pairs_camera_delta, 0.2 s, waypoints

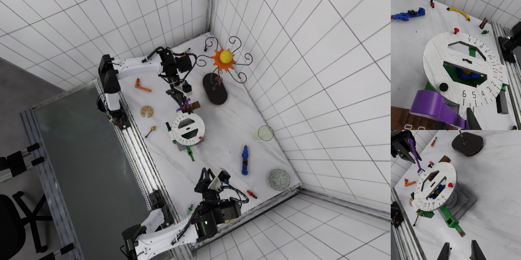R 49 178 703, -6 -71 70, 84 35 42, 23. L -62 -127 816, 30 89 33, -80 43 -42, 20. Camera 976, 0 -17 -98

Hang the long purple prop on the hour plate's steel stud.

R: position x=+0 y=+0 z=+0 rotation rx=+0.0 ry=-0.1 rz=+0.0 grip=-1 | L: position x=+4 y=+8 z=-13 rotation rx=-6.4 ry=-9.3 rz=-6.5 grip=-1
